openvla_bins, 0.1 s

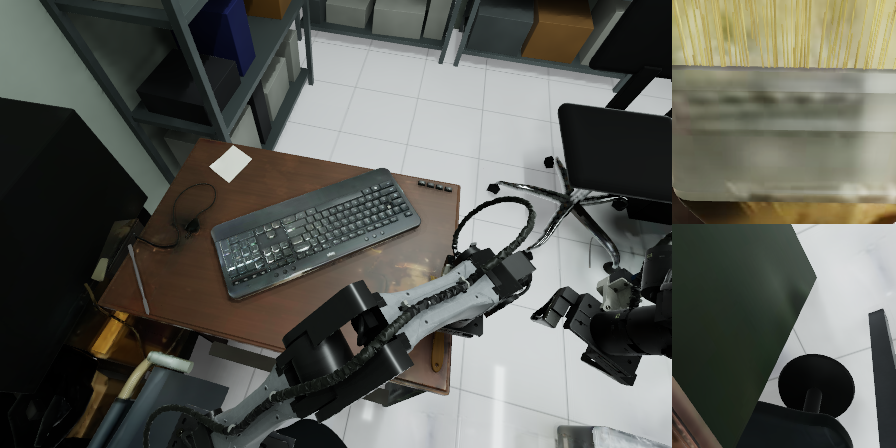R 365 181 555, -12 35 93, 75 64 -14, 93. L 207 198 679, 0 51 86, 98 18 -10, 37. Camera 705, 0 -50 -87

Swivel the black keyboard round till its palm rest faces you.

128 128 128 128 128 128 255 125 120 117 128 129 129 105
